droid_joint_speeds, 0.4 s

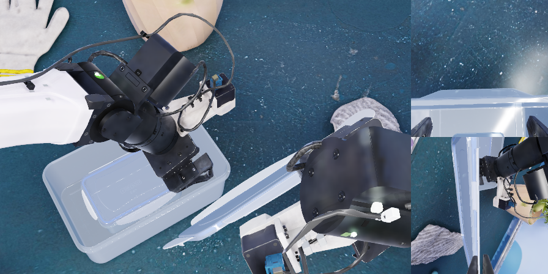R joints 94 60 77 -81 32 -44, 93 -101 285, 54 35 -77, 62 45 64, 1. L joints -46 92 52 -21 7 17, 240 27 63, 24 -41 -88, -86 -51 0, 90. Camera -129 -3 731, 50 1 -86, 2 -100 0

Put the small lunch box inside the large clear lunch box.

[0.00, 0.00, 0.00, 0.00, 0.00, 0.00, 1.00, 0.04, -0.25, 0.26, -0.52, 0.02, 0.03, 0.00]
